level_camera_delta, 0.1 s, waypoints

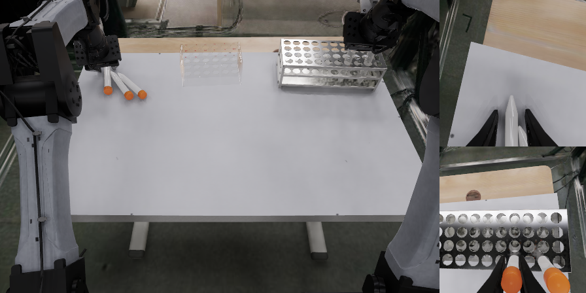R 303 440 602, -2 85 53, 100 6 -6, 19. L -303 542 653, -10 92 38, 97 1 25, 35. Camera 559, 0 81 59, 100 0 0

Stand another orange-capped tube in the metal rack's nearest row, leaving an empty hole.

R501503500500502500498 L498504499500499499501
